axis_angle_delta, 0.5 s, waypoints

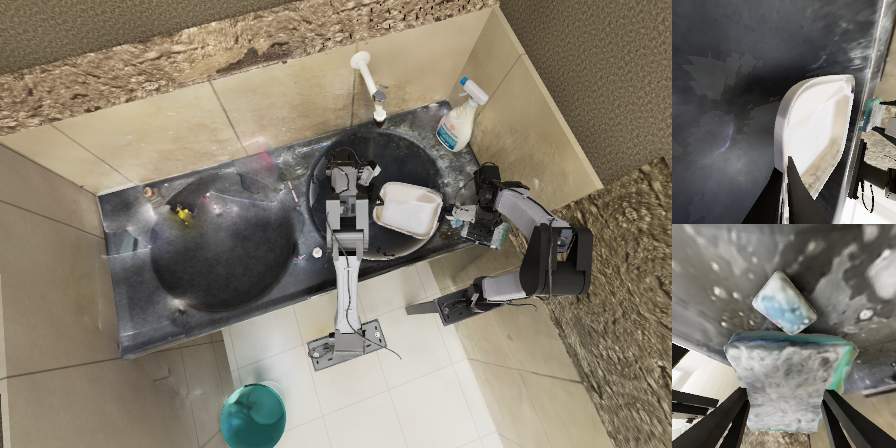R 186 -298 28, -18 -22 -96, 76 -66 1, 66. L 380 -54 -41, -31 -69 -65, -39 -53 75, 3. Camera 69 201 1025, 26 -9 -96, -31 -95 0

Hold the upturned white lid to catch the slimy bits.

right position: 2.2 5.8 -0.2; rotation: 0.59 0.05 0.81 3.0; gripper: 5.5
left position: -0.4 -0.7 0.4; rotation: -0.72 0.69 0.07 1.2; gripper: 0.0
